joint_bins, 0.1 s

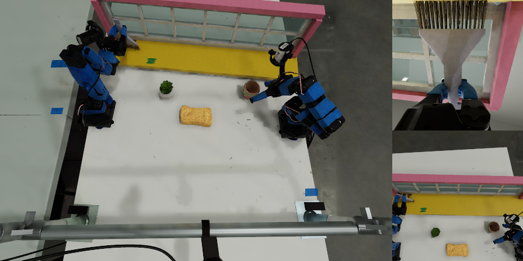R joints 53 -92 77 70 93, 101 -224 78, 44 38 -81, 65 -76 0, 91. L joints -80 5 71 -84 92, 259 280 134, 97 -19 15, 19 98 0, 19. Camera -279 -3 668, 33 0 -94, 6 -100 2

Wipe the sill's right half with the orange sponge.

128 128 128 128 128 205 118 129 127 128 128 0
